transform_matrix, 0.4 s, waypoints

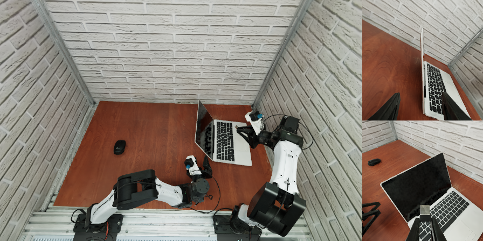R 328 -319 266, 64 64 -43, 70 -71 -1, 13. L 259 -149 119, 99 -14 -5, -10 -84 53, 56. Camera -122 -45 882, 63 -1 -78, 1 -100 2
right matrix: 0.313 0.705 0.637 0.328 0.296 -0.709 0.640 -0.319 0.903 -0.011 -0.430 0.266; gripper: 0.013
left matrix: 0.113 -0.096 0.989 0.259 0.524 -0.840 -0.142 -0.149 0.844 0.534 -0.045 0.119; gripper: 0.056

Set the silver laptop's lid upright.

right matrix: 0.314 0.705 0.636 0.328 0.295 -0.709 0.640 -0.319 0.902 -0.013 -0.431 0.266; gripper: 0.006
left matrix: 0.116 -0.103 0.988 0.298 0.525 -0.838 -0.149 -0.156 0.843 0.536 -0.044 0.119; gripper: 0.045
